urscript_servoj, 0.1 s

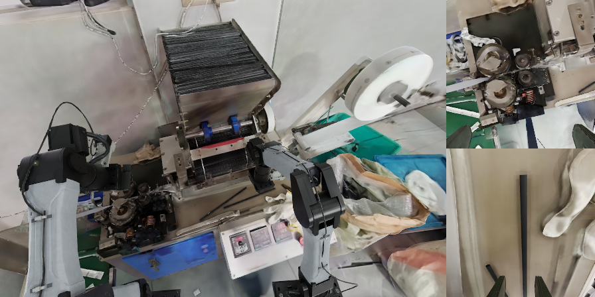R joints 15 115 84 -59 -1 88, 364 -157 55, 1 1 -100, -96 -28 -2, 29. L joints 13 78 98 -84 5 11, 277 302 313, 45 1 -90, 1 -100 0, 92. Camera -73 -6 832, 65 -2 -76, -6 -100 -3
servoj([0.2593, 2.0093, 1.4737, -1.0220, -0.0093, 1.5439]) # right
rq_move(176) # right
servoj([0.2217, 1.3639, 1.7177, -1.4710, 0.0911, 0.1979]) # left
rq_move(0) # left

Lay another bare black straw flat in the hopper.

servoj([0.1646, 2.0250, 1.5448, -1.0594, -0.0170, 1.4131]) # right
rq_move(173) # right
